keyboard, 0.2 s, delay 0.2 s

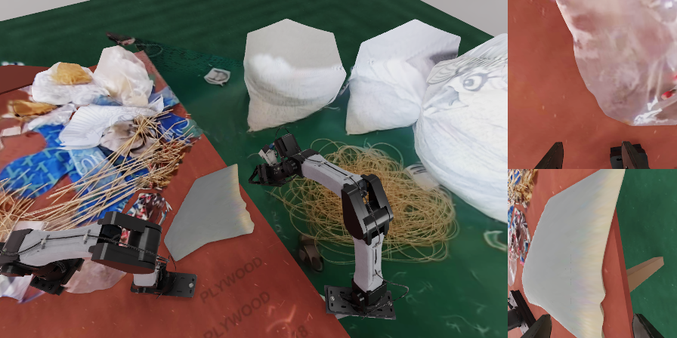R 29 836 503, -68 73 6, 72 64 28, 64. L -500 801 163, -12 99 -2, 31 5 95, 49. Camera 940, 2 83 56, 100 -2 0

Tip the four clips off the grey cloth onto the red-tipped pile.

esc
